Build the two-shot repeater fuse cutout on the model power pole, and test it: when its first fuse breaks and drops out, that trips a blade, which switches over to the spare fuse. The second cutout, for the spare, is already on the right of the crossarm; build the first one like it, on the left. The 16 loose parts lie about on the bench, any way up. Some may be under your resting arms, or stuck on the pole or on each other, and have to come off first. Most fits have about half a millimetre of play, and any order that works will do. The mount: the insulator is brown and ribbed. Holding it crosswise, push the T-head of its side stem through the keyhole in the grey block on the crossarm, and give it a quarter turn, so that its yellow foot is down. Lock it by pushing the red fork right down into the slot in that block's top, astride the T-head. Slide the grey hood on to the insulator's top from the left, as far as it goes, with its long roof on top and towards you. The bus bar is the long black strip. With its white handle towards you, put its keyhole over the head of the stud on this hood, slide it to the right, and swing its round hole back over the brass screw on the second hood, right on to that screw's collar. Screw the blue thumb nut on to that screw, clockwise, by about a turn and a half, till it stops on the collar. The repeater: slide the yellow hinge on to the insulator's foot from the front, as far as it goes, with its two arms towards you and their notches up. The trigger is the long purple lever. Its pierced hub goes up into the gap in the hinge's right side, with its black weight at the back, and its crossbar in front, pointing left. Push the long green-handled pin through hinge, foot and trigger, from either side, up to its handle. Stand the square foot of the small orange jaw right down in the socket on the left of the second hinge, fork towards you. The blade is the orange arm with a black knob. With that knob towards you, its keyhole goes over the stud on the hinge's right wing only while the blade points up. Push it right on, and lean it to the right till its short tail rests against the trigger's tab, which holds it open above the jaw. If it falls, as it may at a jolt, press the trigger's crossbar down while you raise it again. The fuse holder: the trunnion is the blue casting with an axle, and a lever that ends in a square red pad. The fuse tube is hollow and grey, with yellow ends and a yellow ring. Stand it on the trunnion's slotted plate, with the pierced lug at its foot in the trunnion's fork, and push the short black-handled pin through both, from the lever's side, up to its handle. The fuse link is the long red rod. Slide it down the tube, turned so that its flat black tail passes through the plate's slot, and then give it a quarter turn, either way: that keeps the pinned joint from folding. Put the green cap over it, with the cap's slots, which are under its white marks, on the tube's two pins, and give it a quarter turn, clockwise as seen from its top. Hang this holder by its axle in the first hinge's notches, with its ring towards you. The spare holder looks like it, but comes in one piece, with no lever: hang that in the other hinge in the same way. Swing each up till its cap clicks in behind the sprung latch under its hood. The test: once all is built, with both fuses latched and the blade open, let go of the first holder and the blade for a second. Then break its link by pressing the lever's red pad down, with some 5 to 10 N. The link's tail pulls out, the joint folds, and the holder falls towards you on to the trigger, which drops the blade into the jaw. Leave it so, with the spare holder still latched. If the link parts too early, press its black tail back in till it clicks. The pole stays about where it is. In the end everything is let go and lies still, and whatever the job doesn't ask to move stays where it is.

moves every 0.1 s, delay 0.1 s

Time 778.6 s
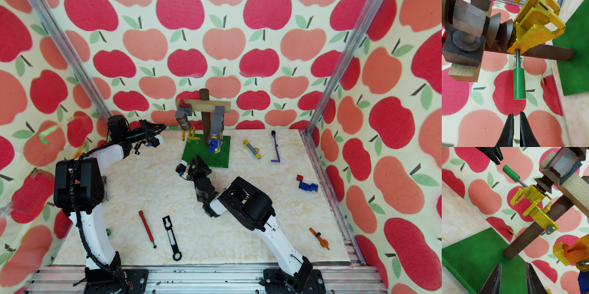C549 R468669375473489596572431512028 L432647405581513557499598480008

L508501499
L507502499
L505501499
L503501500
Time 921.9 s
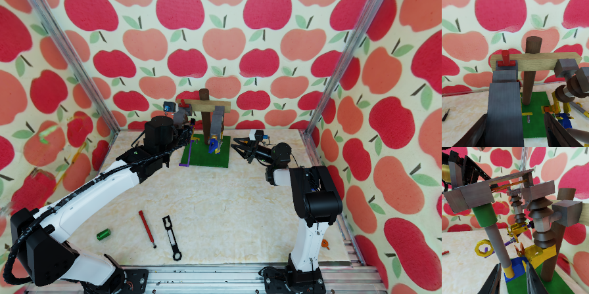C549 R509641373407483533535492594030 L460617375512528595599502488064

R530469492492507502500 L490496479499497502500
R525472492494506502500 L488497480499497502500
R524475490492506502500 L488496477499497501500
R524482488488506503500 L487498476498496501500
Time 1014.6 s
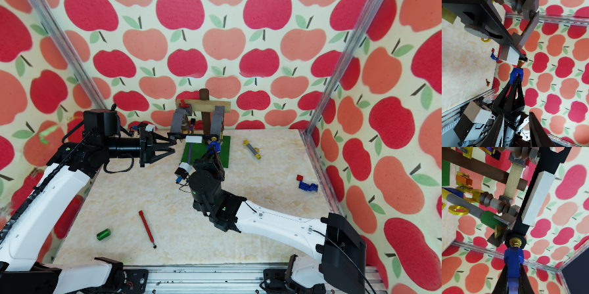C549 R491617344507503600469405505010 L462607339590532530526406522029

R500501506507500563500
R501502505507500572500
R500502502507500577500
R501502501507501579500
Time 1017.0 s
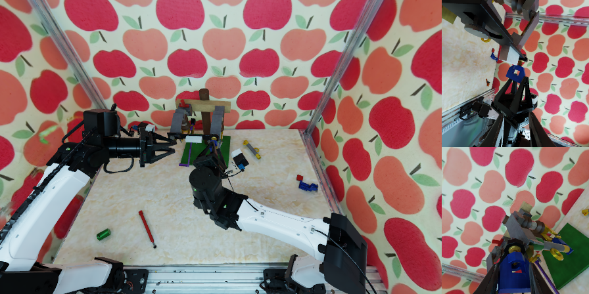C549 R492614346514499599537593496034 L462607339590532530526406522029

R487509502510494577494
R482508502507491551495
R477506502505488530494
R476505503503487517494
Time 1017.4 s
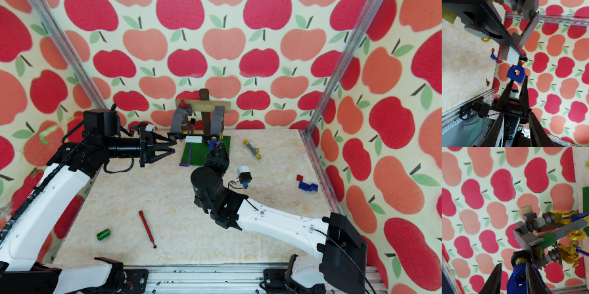C549 R496615346523500597472596507027 L462607339590532530526406522029

R475504503502486510494
R476505503501486506494
R475505503500486503494
R476505502500486502494
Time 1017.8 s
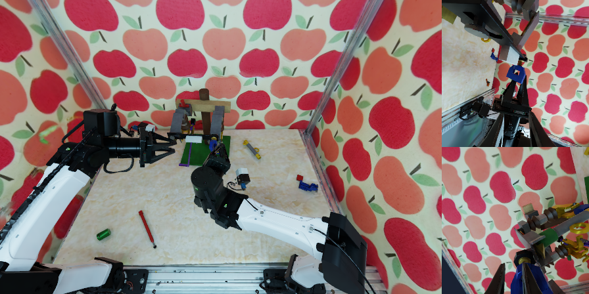C549 R496615346523500597461592509018 L462607339590532530526406522029

R476506502500487500494
R476505502500487500494
R477506502499487499495
R478506502499488498495
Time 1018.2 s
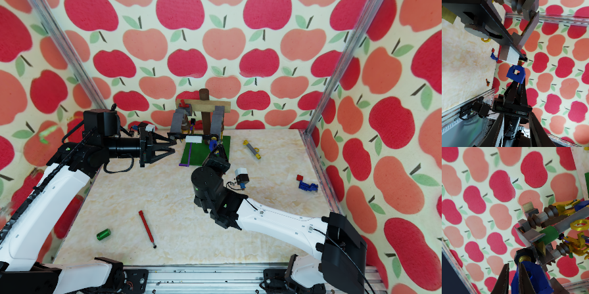C549 R496615346522500598459591509009 L462607339590532530526406522029

R479506502499488498495
R480506502499489498495
R481506501499489498500
R481506501499489498500
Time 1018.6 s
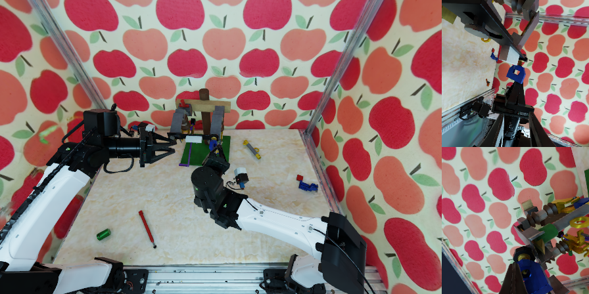C549 R495615346520500598458591509000 L462607339590532530526406522029

R481506501499490497500
R481506501499490497500
R481506501499490497507
R482506501499490497500
R482506502499490497500
R482506502499490497500
R482506501499490497500
R482506502499490497500
R482506501499490497500
R494504500499495499490
R503501499500499500500
R505501499
R503501498
R503502498
R503501498
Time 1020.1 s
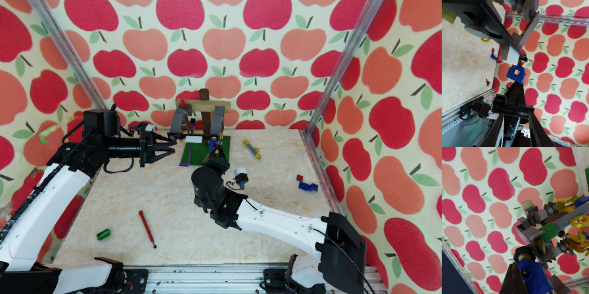C549 R495615346520499598457590509000 L462607339590532530526406522029

R503501498
R502502491
R501501485
R501502485
R503501483
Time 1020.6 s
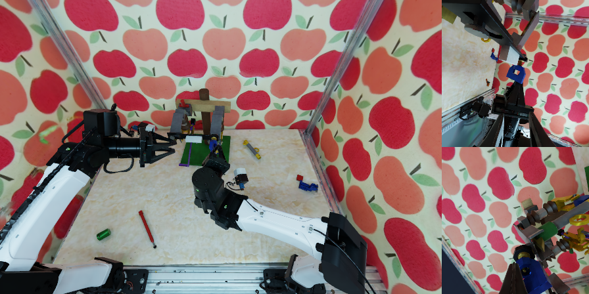C549 R494615345518499598457590509000 L462607339590532530526406522029

R506502483
R508502483499503498500
R509502486499503498500
R510502487499504498500
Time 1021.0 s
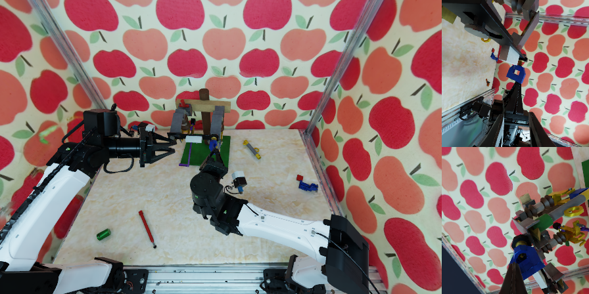C549 R492614341515499599456590508000 L462607339590532530526406522029

R511502486499504498500
R511502484499504497500
R511502484499504497500
R512502487499504497500
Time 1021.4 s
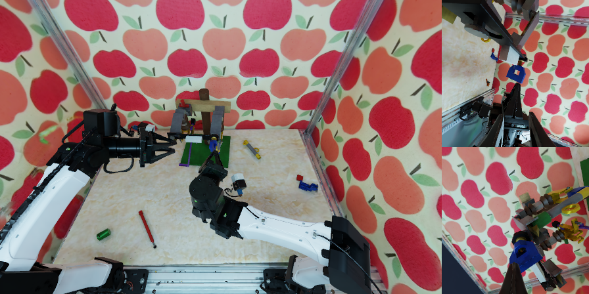C549 R492614339515499599456589507000 L462607339590532530526406522029

R511502490499504497500
R511503492499504497500
R511503493499504497500
R511503493499504497500
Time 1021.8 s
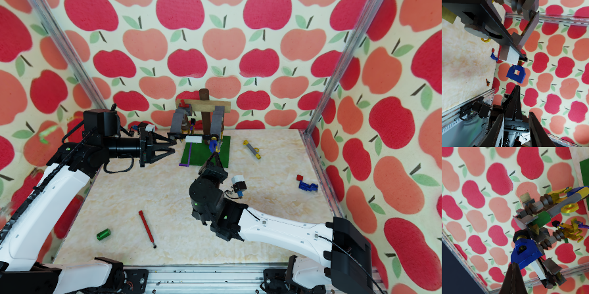C549 R492614338515499599455589508000 L462607339590532530526406522029

R511503493498504496500
R511502493498504496500
R510503494498504496500
R510502494499504497500
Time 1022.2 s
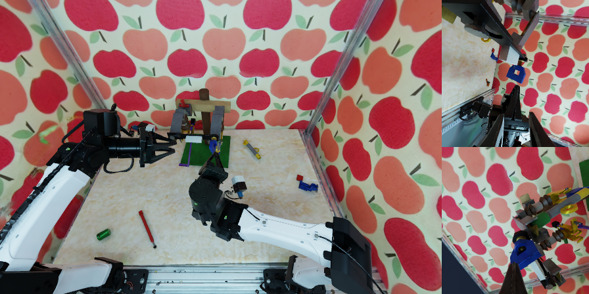C549 R493615338516499599455589508000 L462607339590532530526406522029

R510501494499504497500
R510501494499504497500
R510501494499503496500
R510501494499503496500
R510501494499503497500
R510501494499503496500
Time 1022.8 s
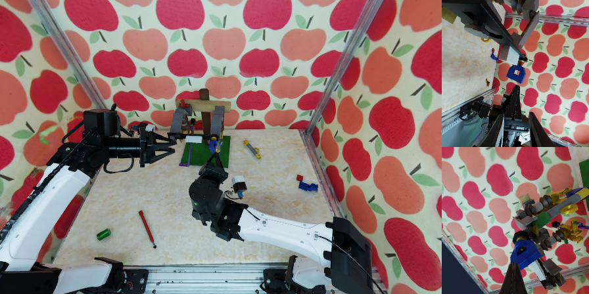C549 R493615338516499599455589508000 L462607339590532530526406522029

R510502494499503496500
R505503495498501496540
R501504496498499495540
R498504496498498495540
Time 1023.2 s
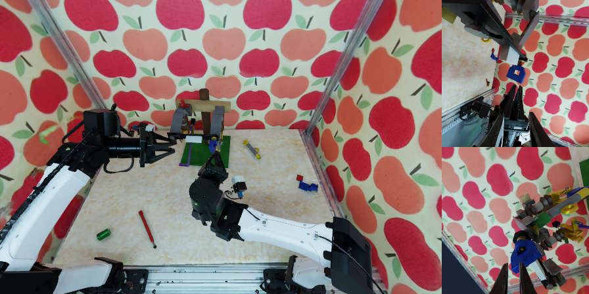C549 R493615338516499599455589508038 L462607339590532530526406522029

R498504497498498495531
R496504498498498495524
R495505499498498495509
R493505500498497495500
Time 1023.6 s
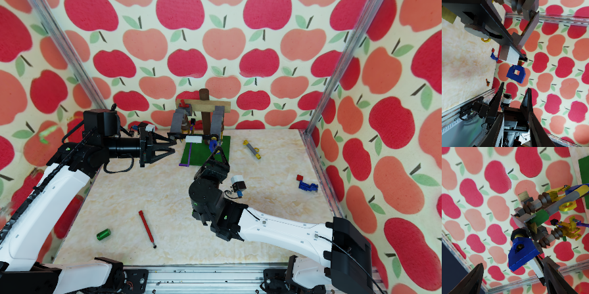C549 R491615338513500599455589506069 L462607339590532530526406522029

R492505500498497495500
R495504500496498474500
R498503499495499452500
R501503498493500434500
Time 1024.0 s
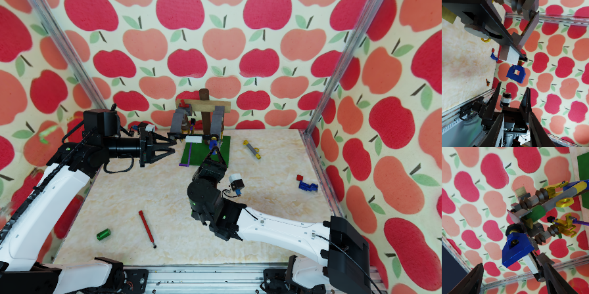C549 R489616339509500600468595503069 L462607339590532530526406522029

R502503498493501424500
R503503498493501420500
R503502498493502418500
R503502498493502417500
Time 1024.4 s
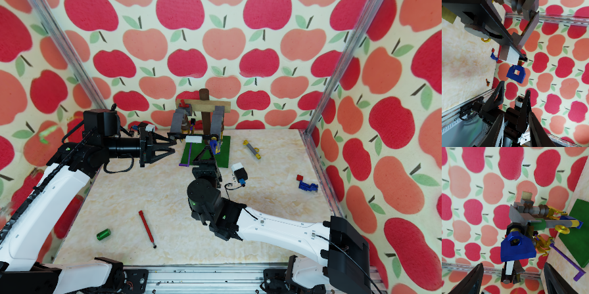C549 R488616339508499600526596499069 L462607339590532530526406522029

R504502498493502416500
R504503498492502416500
R504503498492502417500
R504503498492502417500
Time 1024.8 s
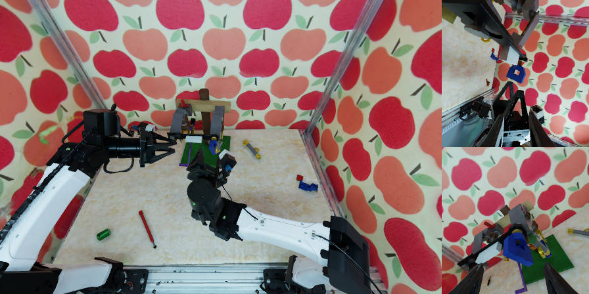C549 R488617339506498600590544496069 L462607339590532530526406521029

R504502498493502417500
R504501498493502417500
R504501498493502417500
R504500498493502418500
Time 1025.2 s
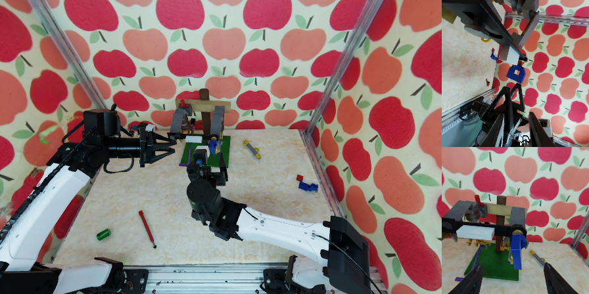C549 R488617339504499600595469496069 L462607339590532530526406522029

R504500498493502418500
R504500498493502418500
R504500498493502418500
R504500498493502418500
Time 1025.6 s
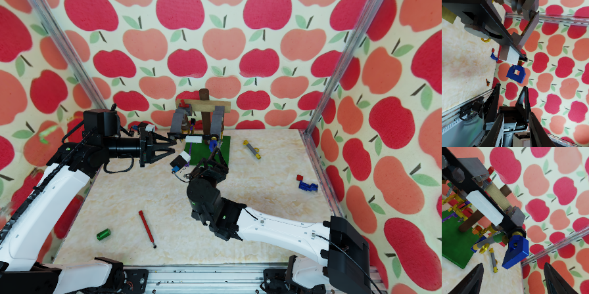C549 R489618339504501600547412499069 L462607339590532530526406522029

R504500498493502418500
R504500498495502440500
R504500498497502462500
R504500498498502480500
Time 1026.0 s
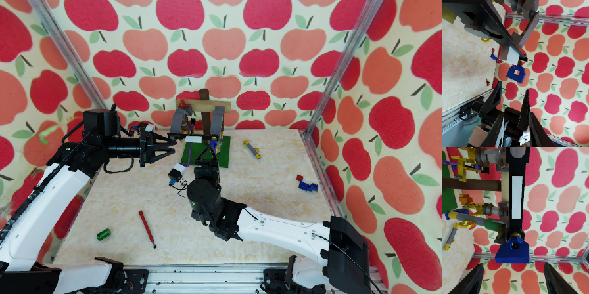C549 R489617339504502600488401503069 L462607339590532530526406521029

R504500498499502489500
R504500498499502493500
R503500498499502496500
R503500498499502497500
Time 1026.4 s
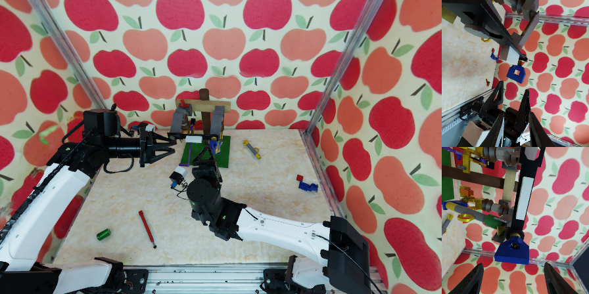C549 R489617339504502600480402503069 L462607339590532530526406521029

R504500498499502497500
R504499498499502498500
R504499498
R503499498
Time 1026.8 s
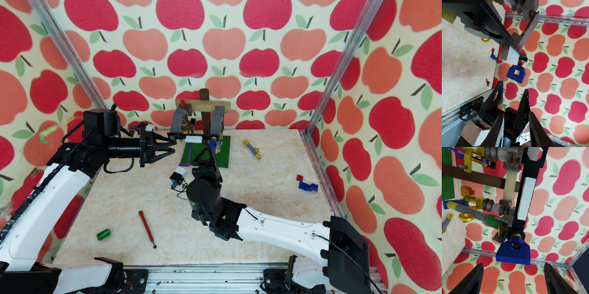C549 R489618339504503600479402504069 L462607339590532530526406521029

R503498498
R503498498
R504498498
R504499498
R504498498
R504499498
R503499498
R503498498
R503498498
R504498498
R504499498
R504499498
R504499498
R504499498
R503499498
R504499498
R503498498
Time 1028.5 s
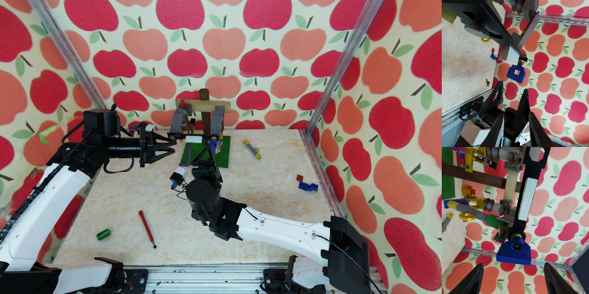C549 R489618339504503600478403504069 L462607339590532530526406521029

R503498498
R503497498
R503497498
R503497502
R504496506
R504497509
R504498512
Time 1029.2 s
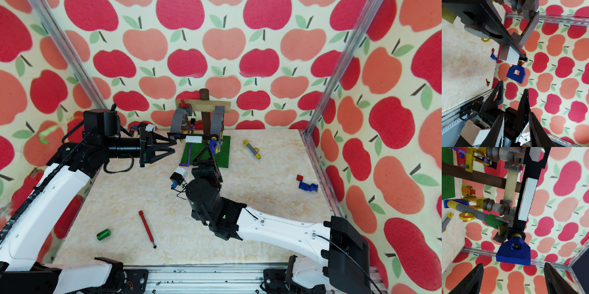C549 R489617339505503600478402504069 L462607339590532530526406521029

R503499509
R502500509501501500500
R501499508
R502499509
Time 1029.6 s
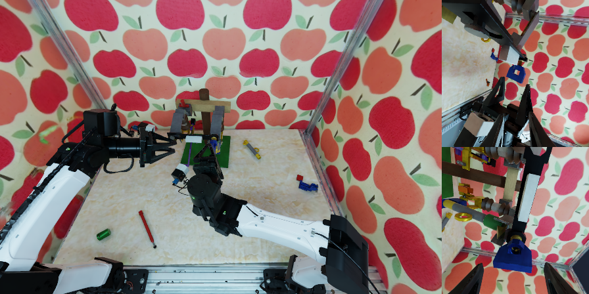C549 R490618342505503600478403504069 L462607339590532530526406521029

R502498509
R502496510
R502496509
R501496506
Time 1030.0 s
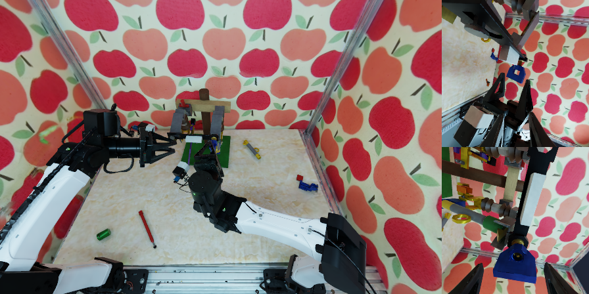C549 R490618344506503600478403504069 L462607339590532530526406521029

R501497503
R501496502
R501496502
R502496502
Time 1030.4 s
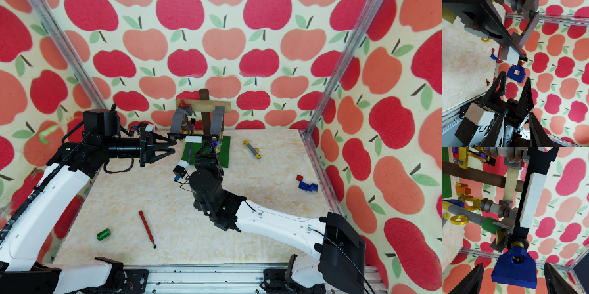C549 R490618345505503600478403504069 L462607339590532530526406521029

R502496502
R502497502
R502497502
R502497502
R502497502
R502497502
R502497502
R501498501
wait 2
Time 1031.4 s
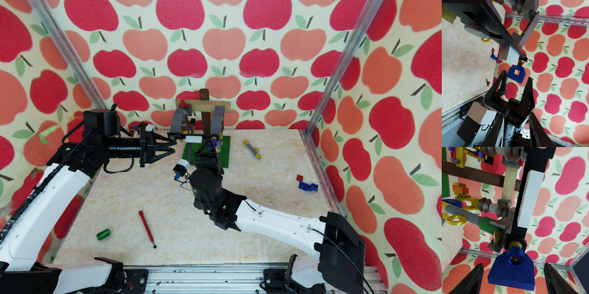C549 R491617346506502600478402503069 L462607339590532530526406521029

hold
R501499500500501500460
R501499500500501500460
R501500500500501500460
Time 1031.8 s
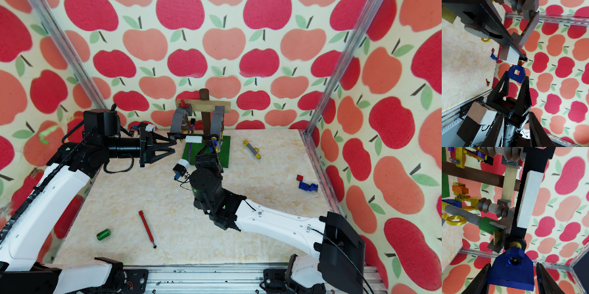C549 R491618346506503600478403504046 L462607339590532530526406521029

R501498499501500500460
R501498500501500500460
R501498500501500501460
R501498500
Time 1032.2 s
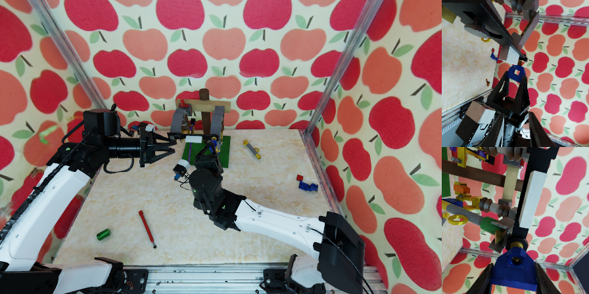C549 R491618346506503600478403504046 L462607339590532530526406521029

R501498500
R501498500
R501498499
R501498500
R501498500
R500498500
R501498500
R501498500
R501498499
R501498499
R501498500
R501498500
R500498500501500501519
R501498499501500501519
R501498500501500501517
R501500499
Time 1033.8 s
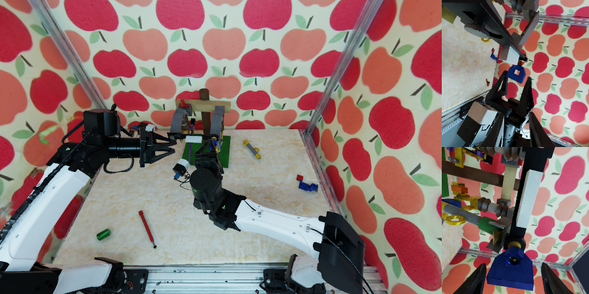C549 R490617346506501600479402503063 L462607339590532530526406521029

R501502500
R500503499
R500503499
R500503499
R501503499
R500503499
R500503499
R500503499
R500503499
R500503499
R501503500
R501503499
R500503499
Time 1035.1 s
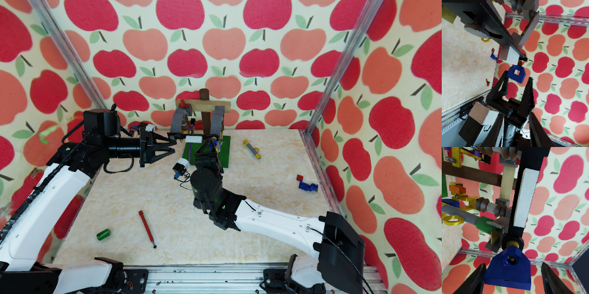C549 R491616346506501600479402502063 L462607339590532530526406521029

R500503499
R500503499
R500503499500500499500
R499503498502500499500
R500503499503500499500
R500505500504500499500
R500506501504500498500
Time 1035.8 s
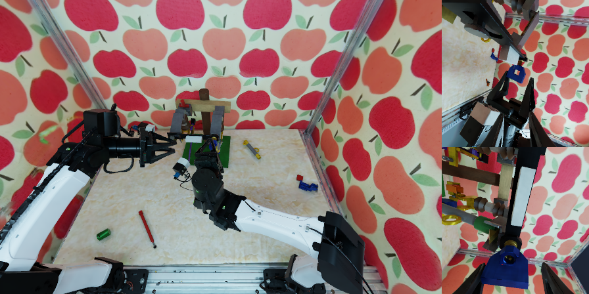C549 R491616346506499600479402500063 L462607339590532530526406521029

R499506500505500499500
R499504500505500499500
R500504500506500499500
R500503500506499499500
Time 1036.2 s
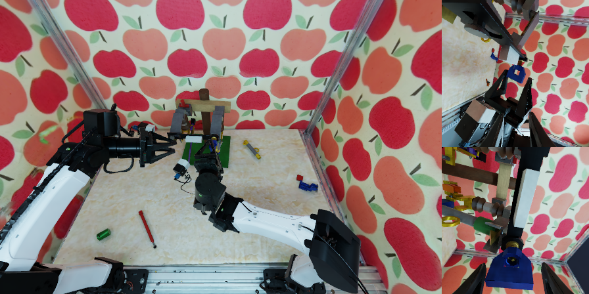C549 R490617346507494600478403496063 L462607339590532530526406521029

R500503500506499499500
R500502500504499499500
hold
R500503500
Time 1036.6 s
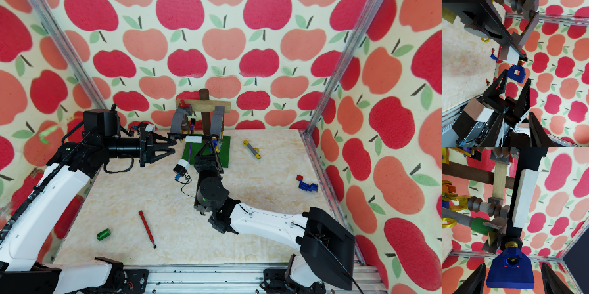C549 R490617346507490599478403492063 L462607339590532530526406521029

R500505500
R499506501
R499507501
R499507501
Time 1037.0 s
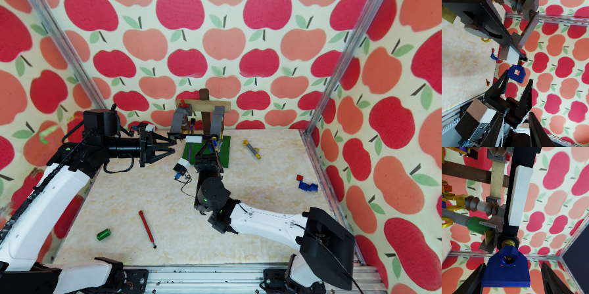C549 R491616346507489599479403491063 L462607339590532530526406521029

R499507501
R499507501
R499507501
R499507501
R499506501
R499504501
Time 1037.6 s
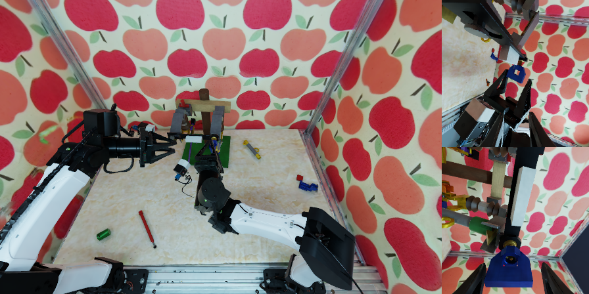C549 R491617346506489599478403491063 L462607339590532530526406521029

R499502500
hold
hold
hold
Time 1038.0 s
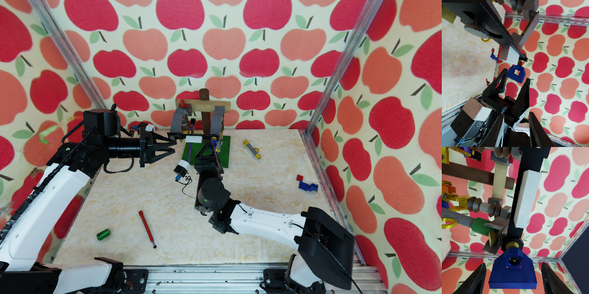C549 R490617346506489599477403491063 L462607339590532530526406521029

R500501500500500501460
R500501500500500501460
R500500500500500501460
R500500500500500501460
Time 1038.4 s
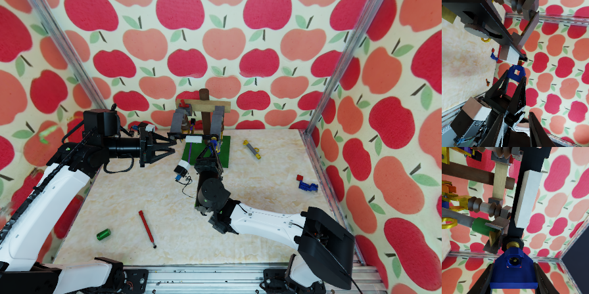C549 R490618346506489599477403491044 L462607339590532530526406521029

R500500500500500501460
R500500500500500501460
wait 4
R500500500498500498490
R500500499497500496490
R499500499495500494490
R498500498493499492490
R499500498492500489490
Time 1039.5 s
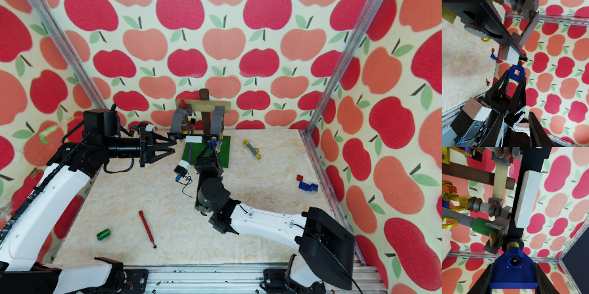C549 R490618346505491599477403492044 L462607339590532530526406521029

R499500497491500487490
R500500497491500486490
R501500497491501485490
R501500498491501485490
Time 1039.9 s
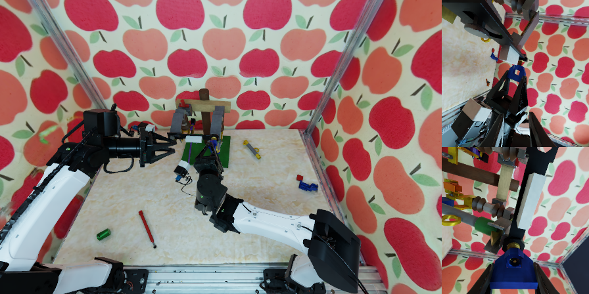C549 R490617346505496600471404497044 L462607339590532530526406521029

R501500497491500484490
R501500497493500487490
R501500497495500490490
R501500497496500492490
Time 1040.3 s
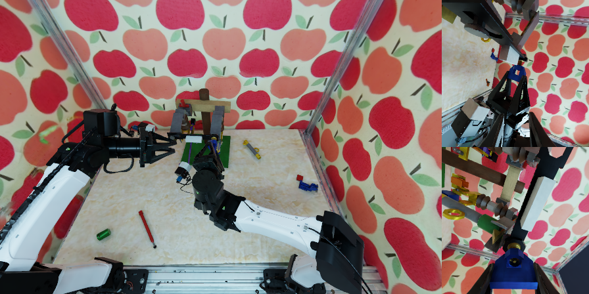C549 R490617346505500600464407502044 L462607339590532530526406521029

R501500497497500493490
R501500497497500494490
R501500497497500494490
R501500498497500494490
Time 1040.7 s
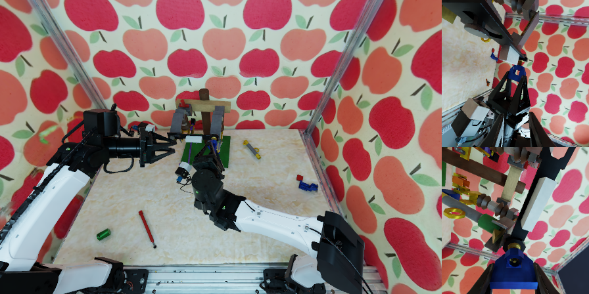C549 R490617346505501600463407502044 L462607339590532530526406521029

R501500498497500494490
R501500498497500494490
R501500497498500495490
R501500497498500495490
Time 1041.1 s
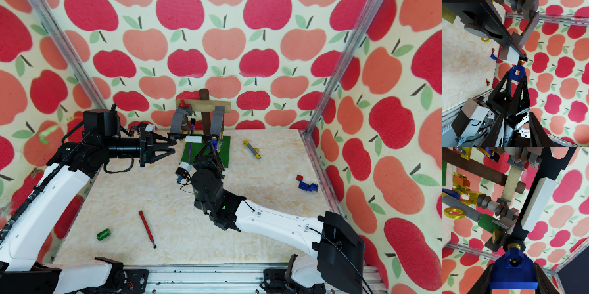C549 R490617346505501600463407503044 L462607339590532530526406521029

R501500497498500495490
R501500497498500495490
R501500497498500495490
R501500497498500495490
R501500498498500495490
R502500498498500495490
R502500498498500497490
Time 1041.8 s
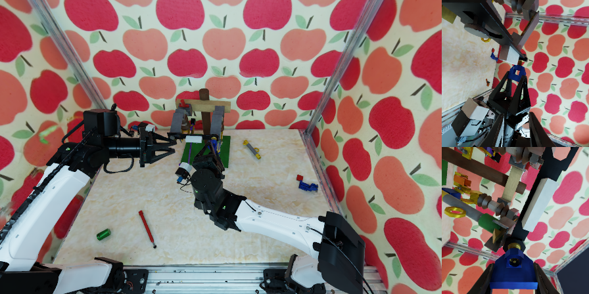C549 R490617346505502600461408503044 L462607339590532530526406521029

R502500498
R501500498
R501500498
R501500498
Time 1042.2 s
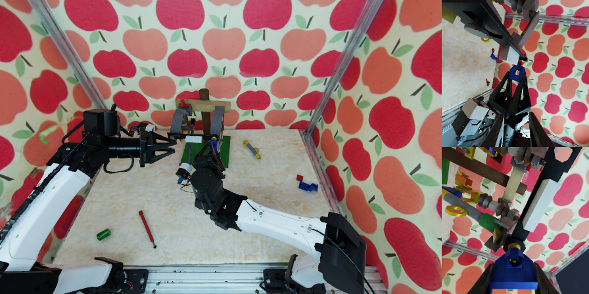C549 R490617346504503600459409504044 L462607339590532530526406521029

R502500500500501499504
R504500502
R503500502501502519500
R503500501503502539500
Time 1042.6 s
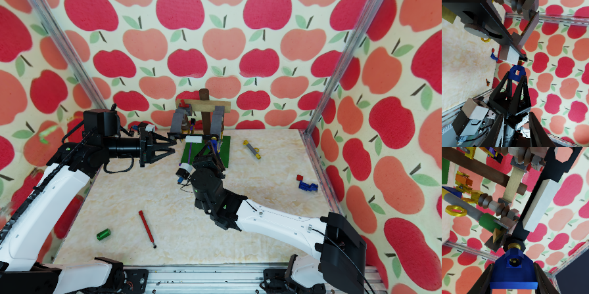C549 R490617346504503600459409504044 L462607339590532530526406521029

R502500500504502558500
R502500501506502573500
R504500501507503583500
R505499501507504589504
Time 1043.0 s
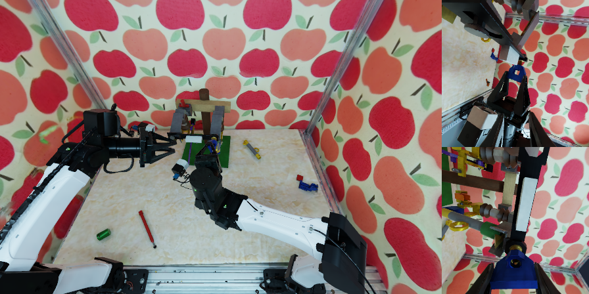C549 R489618346501504600495400504046 L462607339590532530526406521029

R506499501506505575500
R507500501505505560500
R508501501503505540500
R507503501502504521504
